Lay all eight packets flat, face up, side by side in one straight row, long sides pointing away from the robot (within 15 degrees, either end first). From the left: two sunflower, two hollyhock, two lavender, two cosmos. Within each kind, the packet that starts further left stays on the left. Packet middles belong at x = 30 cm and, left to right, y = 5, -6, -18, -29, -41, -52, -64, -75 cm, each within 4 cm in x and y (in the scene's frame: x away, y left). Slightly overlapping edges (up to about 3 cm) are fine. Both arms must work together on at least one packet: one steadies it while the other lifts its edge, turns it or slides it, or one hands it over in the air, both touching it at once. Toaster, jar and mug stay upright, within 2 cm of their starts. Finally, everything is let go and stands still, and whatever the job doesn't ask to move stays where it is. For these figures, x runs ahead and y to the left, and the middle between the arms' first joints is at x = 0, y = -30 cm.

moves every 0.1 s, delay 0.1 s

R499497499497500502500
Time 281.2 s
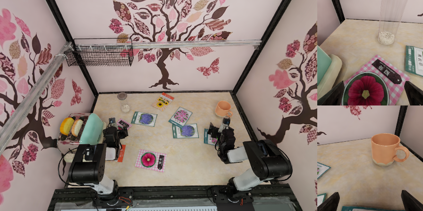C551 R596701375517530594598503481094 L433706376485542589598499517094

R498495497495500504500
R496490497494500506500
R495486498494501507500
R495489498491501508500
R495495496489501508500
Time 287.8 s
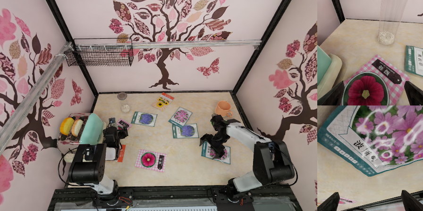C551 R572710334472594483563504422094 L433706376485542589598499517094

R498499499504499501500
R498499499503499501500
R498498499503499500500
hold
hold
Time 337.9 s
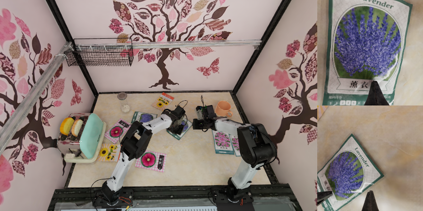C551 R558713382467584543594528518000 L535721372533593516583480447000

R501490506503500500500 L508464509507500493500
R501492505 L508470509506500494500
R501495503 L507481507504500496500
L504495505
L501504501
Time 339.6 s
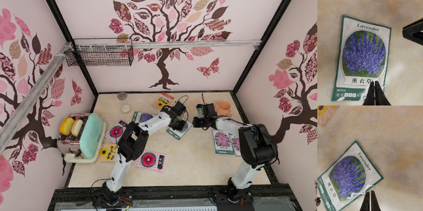C551 R558707386468582547595527519016 L537711376537590524582480447013

R482484515499498491526 L460485519505484507508
R479501513496497488526 L454482521506482507509
R482513510494498488514 L460480517506484506506
R483526511493498486528 L459479518508484506510
R483531513493498484527 L457481519509483506510
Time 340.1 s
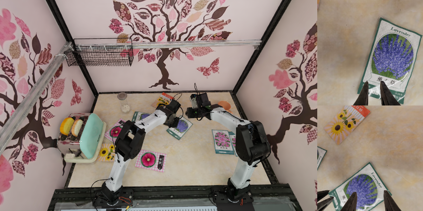C551 R549698395474583549596517523054 L524710384524591534592489463024

R485528514495498486514 L462485516508485505506
R484533514495498486526 L462484519510485504511
R486540513495498486526 L462483521511485503510
R485542515496498487514 L464481520511485503505
R491536506496499490500 L461479524513484503510
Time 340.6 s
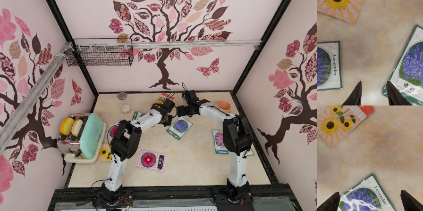C551 R541706404484587547596503527093 L510711389511590543598498479039

R498526499496500493500 L458479526515483503510
R502515497497500495500 L463481522513485502506
R501512499498500497500 L461481523514485502510
R500513498498500497500 L460481525516484502510
R500514497497500497500 L465482521515486502505
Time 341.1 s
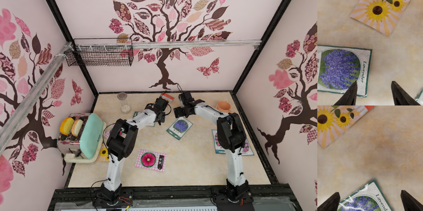C551 R540709404488588546596499527093 L496711397499585553600504496058

R500514497497500498500 L463482523516485501510
R499512497 L461482526518485501510
R499506498 L465482523516487501506
R499501499 L462484524517486501510
L462484526519486500510
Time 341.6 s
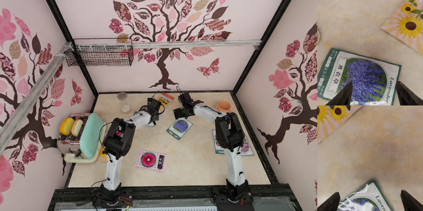C551 R540712404489589544596498527093 L483712404488577563599506512073

L467487522517487500506
L466490522517487500509
L469491522517488500509
L470497519515489500505
L476499514511492501500
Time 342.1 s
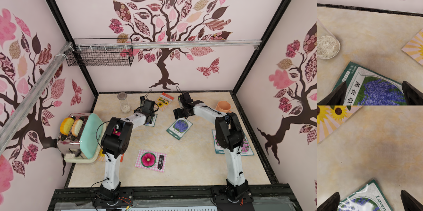C551 R540712404489589544596498527093 L471710412479565573597502526086

L479504511509493501508
L482506509507494501508
L483507508506494501500
L483507507505495502500
L484506505505495502500
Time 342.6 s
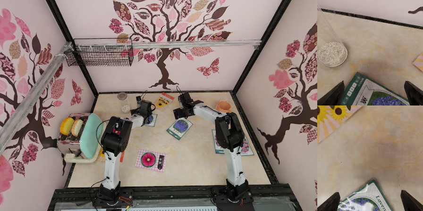C551 R540712404489589544596498527093 L466711415475559577595498531094

L485506504504495502500
L486507504504495502500
L486507504504496501500
L487506502503496501500
L489505501502497502500
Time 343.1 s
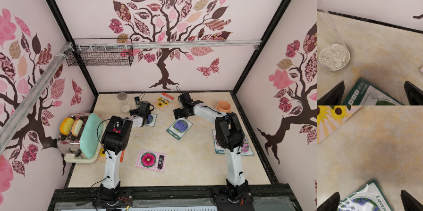C551 R540712404489589544596498527093 L463713417473555579594497534094

L492503500501497502500
L493504499500498502500
L493504499
L493505499
L494505499
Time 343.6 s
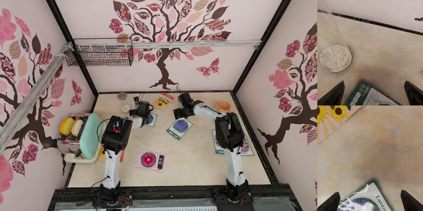C551 R540712404489589544596498527093 L463712418472554579594496535094

L495504499
L497502499
hold
hold
hold
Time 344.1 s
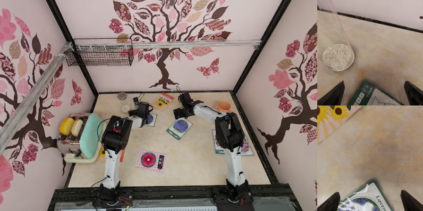C551 R540712404489589544596498527093 L461714417471554579593498536094

hold
R499512499499500499500
R499524498
R499530497497501498500
R500536495496501498500
R500533496496501498500
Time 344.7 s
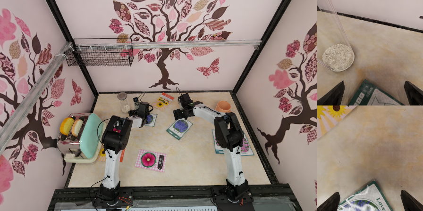C551 R540717403490590542596498528093 L461714417471554579593498536094

R501526497
R501517495
R503513490500501499500
R504513480499500498500
R504513471497499498500
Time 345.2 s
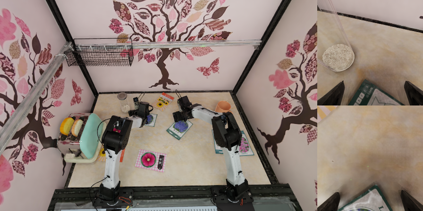C551 R540720403490589545596498527093 L461714417471554579593498536094

R502513468495491497500
R498513469495483497500
R497513471494477497500
R496514470494472497500
R498514467494470497500
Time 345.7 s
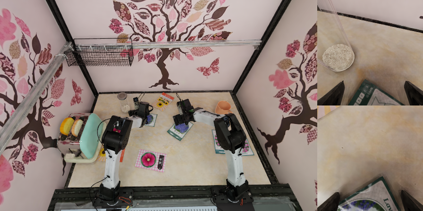C551 R539720397483588544591497541093 L461714417471554579593498536094

R500513465494469497500
R503513460494469497500
R506513458494469498500
R514513452494469498500
R520513448494469498500
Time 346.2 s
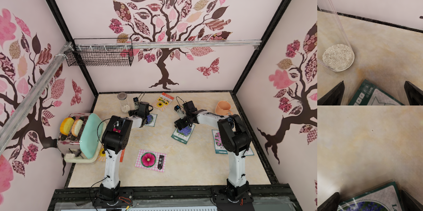C551 R538720388468588536572498569093 L461714417471554579593498536094

R527513447494472498500
R532512448494475497500
R536512450494480497500
R539512451494483497500
R541511453494487497500
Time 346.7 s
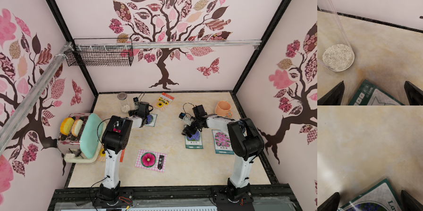C551 R549720376460587527552498585093 L461714417471554579593498536094

R542511456494489497500
R538511461494492497500
R533511466494494498500
R523510471494496498500
R516510475494497497500
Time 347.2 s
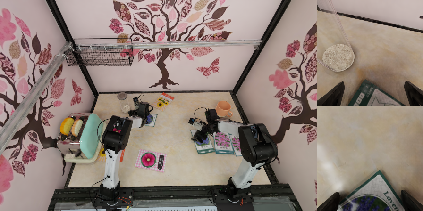C551 R562720368458587525547498588093 L461714417471554579593498536094

R508507482495498497500
R503504488496498498500
R499496492498499499500
R497488497501500500500
R497474499
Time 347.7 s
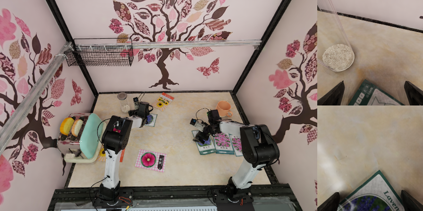C551 R563720367458587524546498589093 L461714417471554579593498536094

R497462501503500501500
R497465502503500501500
R498477500
R499492495
R499498494
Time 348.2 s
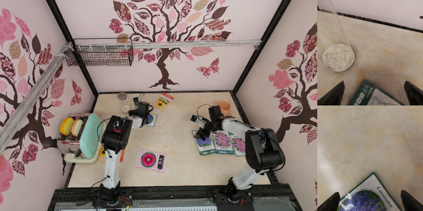C551 R562711368457586528546494589093 L461714417471554579593498536094

R499498495
R499497496
R499497498
R499496499
R499496500
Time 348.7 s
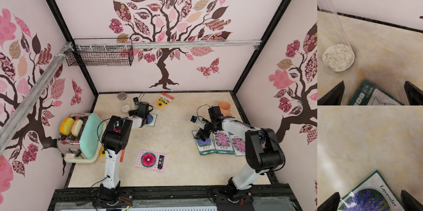C551 R562711367458587526546497589093 L461714417471554579593498536094

R499496501
R499497501
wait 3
L500509499496500499500
L499516499493500498500
L499519499492500497500
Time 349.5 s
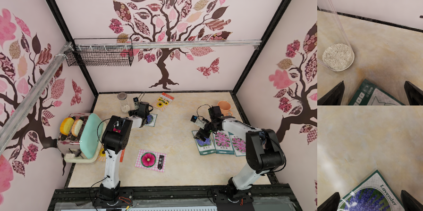C551 R562710367457587526546496588093 L461715417471556578593499536094

L500520500493499498500
L501521500495499499500
L502522499495499499500
L502518500496499499500
L502515501
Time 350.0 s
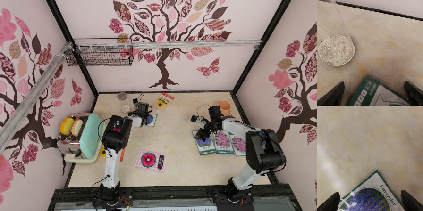C551 R562710367457587526546496588093 L460720416471561574593500537094

L502514502
L502515503
L503517503
L502517503
L502518501
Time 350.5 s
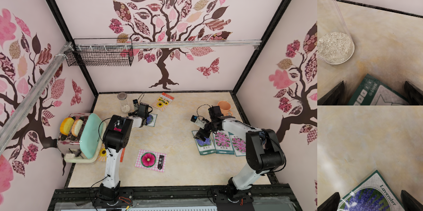C551 R562710367457587526546496588093 L460721416471560574593499537094

L503518500497500500500
L503518499496501500500
L502518499496501500500
L503518499496501500500
L502517498496501500500
